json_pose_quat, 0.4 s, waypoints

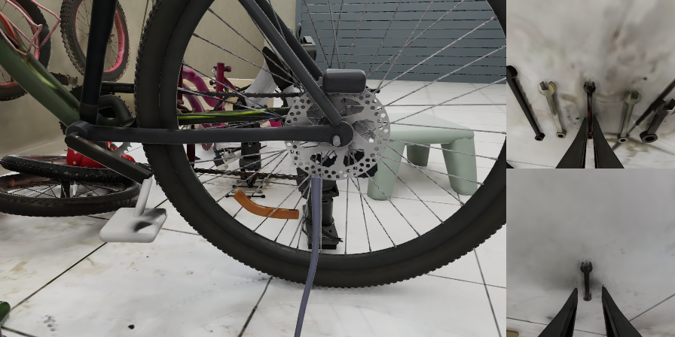R 45 -578 21, 1 3 -100, -21 98 3, 30. L 183 19 13, 0 1 -100, 2 -100 -1, 6. Camera 118 1237 470, 4 -95 -32, -100 -5 0
{"right": {"position": [0.045, -0.578, 0.021], "rotation": [0.006, -0.107, 0.994, 0.014], "gripper": 0.030}, "left": {"position": [0.183, 0.019, 0.013], "rotation": [0.006, -1.000, -0.009, -0.002], "gripper": 0.006}}

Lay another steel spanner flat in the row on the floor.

{"right": {"position": [0.039, -0.581, 0.011], "rotation": [0.004, -0.103, 0.995, 0.007]}, "left": {"position": [0.177, 0.019, 0.007], "rotation": [0.006, -1.000, -0.003, 0.004], "gripper": 0.000}}
